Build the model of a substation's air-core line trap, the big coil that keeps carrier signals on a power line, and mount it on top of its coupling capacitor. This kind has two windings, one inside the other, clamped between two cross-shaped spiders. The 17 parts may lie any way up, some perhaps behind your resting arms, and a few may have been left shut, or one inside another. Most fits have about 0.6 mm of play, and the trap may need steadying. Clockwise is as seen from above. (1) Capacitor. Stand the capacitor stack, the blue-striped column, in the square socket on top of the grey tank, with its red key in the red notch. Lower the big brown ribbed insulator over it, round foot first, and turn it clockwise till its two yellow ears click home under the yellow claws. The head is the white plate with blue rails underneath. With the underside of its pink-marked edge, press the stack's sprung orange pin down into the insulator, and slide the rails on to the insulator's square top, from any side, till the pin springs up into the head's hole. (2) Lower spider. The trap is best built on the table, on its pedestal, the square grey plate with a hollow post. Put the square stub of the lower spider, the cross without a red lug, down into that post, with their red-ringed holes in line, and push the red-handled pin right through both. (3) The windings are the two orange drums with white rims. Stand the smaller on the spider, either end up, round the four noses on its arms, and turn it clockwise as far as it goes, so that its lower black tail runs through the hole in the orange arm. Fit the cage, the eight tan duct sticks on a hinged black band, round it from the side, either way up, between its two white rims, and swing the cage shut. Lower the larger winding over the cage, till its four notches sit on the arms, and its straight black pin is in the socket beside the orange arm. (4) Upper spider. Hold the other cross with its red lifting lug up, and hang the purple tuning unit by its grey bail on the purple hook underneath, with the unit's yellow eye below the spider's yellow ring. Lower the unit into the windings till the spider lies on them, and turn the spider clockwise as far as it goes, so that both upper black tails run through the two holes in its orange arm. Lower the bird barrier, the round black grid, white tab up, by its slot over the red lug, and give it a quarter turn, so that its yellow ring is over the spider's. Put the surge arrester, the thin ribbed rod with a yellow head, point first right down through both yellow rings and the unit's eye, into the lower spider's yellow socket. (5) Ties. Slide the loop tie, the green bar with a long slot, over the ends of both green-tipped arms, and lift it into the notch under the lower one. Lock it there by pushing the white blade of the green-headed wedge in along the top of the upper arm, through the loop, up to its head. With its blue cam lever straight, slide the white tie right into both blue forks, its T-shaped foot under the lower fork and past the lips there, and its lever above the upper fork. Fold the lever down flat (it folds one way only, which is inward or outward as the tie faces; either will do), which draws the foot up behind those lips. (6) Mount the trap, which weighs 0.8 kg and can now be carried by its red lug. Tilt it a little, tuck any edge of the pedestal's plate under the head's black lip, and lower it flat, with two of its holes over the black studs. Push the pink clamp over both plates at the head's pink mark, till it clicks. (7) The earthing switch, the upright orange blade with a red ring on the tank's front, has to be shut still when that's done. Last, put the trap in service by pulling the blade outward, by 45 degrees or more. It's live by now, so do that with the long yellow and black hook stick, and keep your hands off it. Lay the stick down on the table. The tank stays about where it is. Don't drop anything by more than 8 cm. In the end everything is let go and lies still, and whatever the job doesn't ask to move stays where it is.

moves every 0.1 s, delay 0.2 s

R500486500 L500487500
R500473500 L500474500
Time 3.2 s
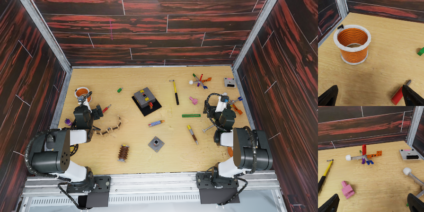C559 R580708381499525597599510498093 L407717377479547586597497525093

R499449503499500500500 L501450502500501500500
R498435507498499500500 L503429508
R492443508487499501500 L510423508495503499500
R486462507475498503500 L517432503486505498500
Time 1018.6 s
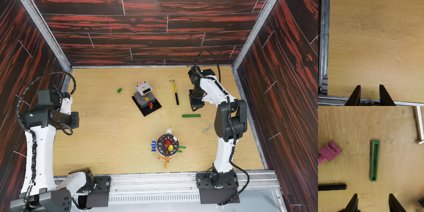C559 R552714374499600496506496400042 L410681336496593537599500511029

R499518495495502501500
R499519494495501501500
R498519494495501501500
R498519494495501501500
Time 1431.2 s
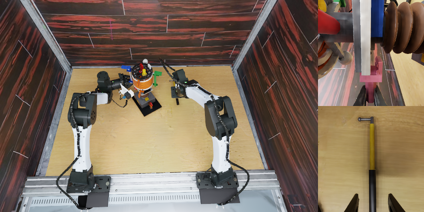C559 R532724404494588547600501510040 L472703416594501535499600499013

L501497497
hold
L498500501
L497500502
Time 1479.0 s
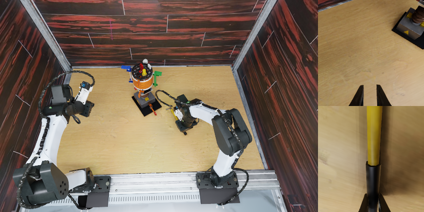C559 R539735348496600496590505543014 L420689363520578560594502466021

R499503499 L479485455486476501500
R499502499 L481485458488479502500
R499502499 L483486464490482502500
R499502499 L486486469492485503500
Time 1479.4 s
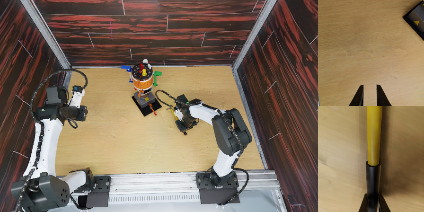C559 R539735348496600496591505542014 L415687351509586550599497487021

R499502499 L488486474494488503500
R499502499 L490486479496490503500
R499502499 L491487482498492503500
R499502499 L492487485499493502500
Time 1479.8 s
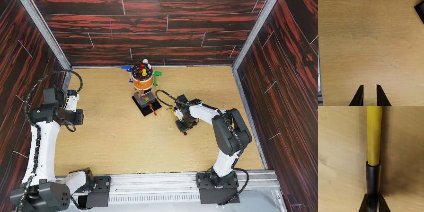C559 R539735348496600496591505542013 L413686343503591541600497500021

R499502499 L492486487500493502500
R499502499 L493485489501494503500
R499502499 L493485489501494503500
R499502499 L494485491501495503500
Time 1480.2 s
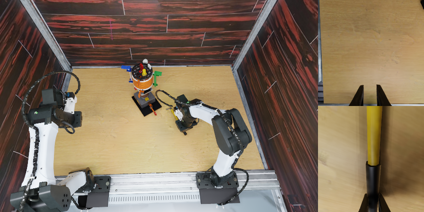C559 R539735348496600496591505542013 L412685339500593537600497506021

R499502499 L494486493502496503500
R499502499 L495488496502497502500
R499502499 L495489497503498502500
R499502499 L496489498503498502500
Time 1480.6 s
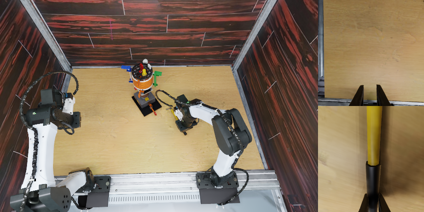C559 R539735348496600496591505542013 L411684337498593535600498509021

R500502499 L495489498503499502500
R499502499 L496489498503499502500
R499502499 L496489499503499502500
R500502499 L496489499503499503500
R499502499 L496489499504499503500
R499502499 L496489499504499502500
R499502499 L496489499503499502500
R500502499 L497489499503499502500
R499502499 L497489499503499502500
R499502499 L497489499503499502500
R499502499 L496489499503499502500
R499502499 L496489500504499502500
R499502499 L497491500503499502500
R499502499 L497493499503499502500
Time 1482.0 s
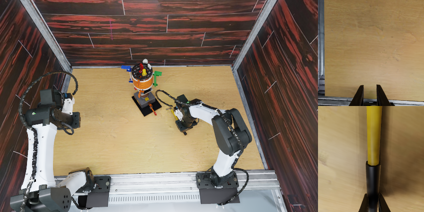C559 R539735348496600496591505542013 L411683336498594535599498510021

R499502499 L497493499502499502500
R499502499 L497493499502499502500
R499502499 L497493499502499502500
R499502499 L497493499502499502500
R499502499 L497493500502499502500
R499502499 L498494500
R499502499 L498496500
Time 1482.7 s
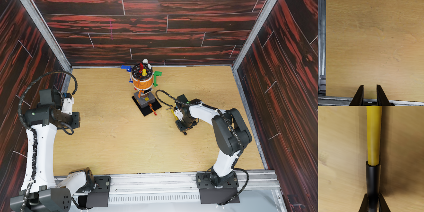C559 R539735348496600496591505542013 L410682336497593536599499511021

R499502499 L499498499
R500497504502500500490 L499498499
R500492508504500500490 L499498499
R500492508504500500514 L499498500
R500493508504500500514 L499498500
R500493508504500500512
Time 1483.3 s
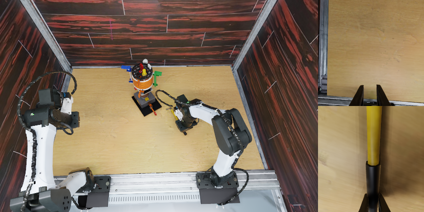C559 R539735348496600496591505542014 L410682336496593537599500511021

R501492506503500499500
R501493505 L499498500
R501493505
R502489505
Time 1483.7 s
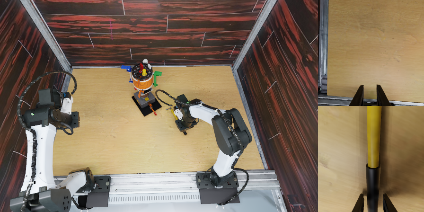C559 R539735349495600497591505542026 L410682336496593537599500511021

R502485505
R502480505
R502475506503500499500
R503468505503500499500
R504462504503500500500
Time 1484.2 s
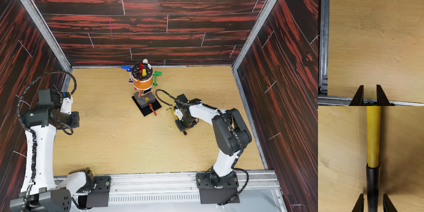C559 R538734349496600497591505542026 L410681336496593537599500511021

R504465504504500500500
R504472504504500500500
R503481502
R503484502
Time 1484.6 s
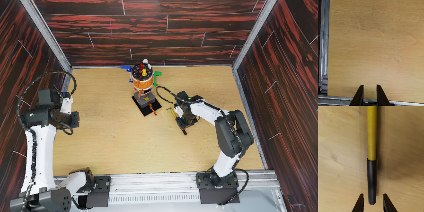C559 R538729350495600498591505541026 L410681336496593537599500511021

R502484503503499499500
R502484504503499499500
R502484504503499500500
R502484505504499500500
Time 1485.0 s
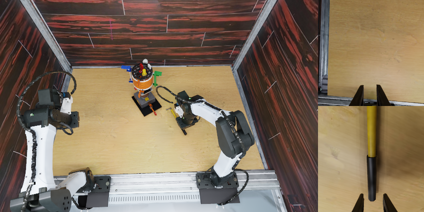C559 R539728350496600497591505541026 L410681336496593537599500511021

R502485505504499500500
R502485505504499500500
R502485505504499500500
R502485505504499500500
R502485505504499500500
R502485505504499500500
R501486505503499500500
R501489504
R501495502
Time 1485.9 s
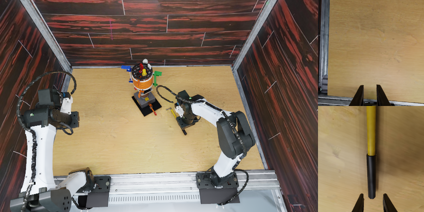C559 R539726350495600498591505541026 L410681336496593537599500511021

R502499499
R502499499
hold
hold
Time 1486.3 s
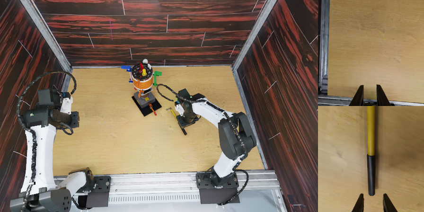C559 R539725351495600499591505541026 L410681336496593537599500511021

hold
hold
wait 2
R507488503502502500500
R513477506504504501500
